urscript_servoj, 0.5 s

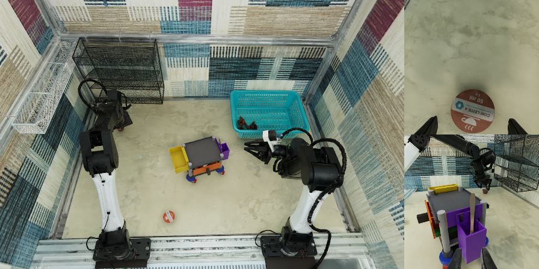R joints -6 111 36 88 -85 13, 341 -172 165, 19 98 2, 98 -19 -1, 20. L joints 7 135 112 -43 -9 -20, 544 402 46, 37 21 -91, 49 -87 0, 67. Camera -168 33 982, 57 -3 -82, -2 -100 1
servoj([-0.1053, 1.9311, 0.6366, 1.5309, -1.4845, 0.2309]) # right
rq_move(201) # right
servoj([0.1244, 2.3509, 1.9508, -0.7487, -0.1566, -0.3534]) # left
rq_move(69) # left

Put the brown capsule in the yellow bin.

servoj([0.1312, 2.4000, 1.9764, -0.7173, -0.1556, -0.3477]) # left
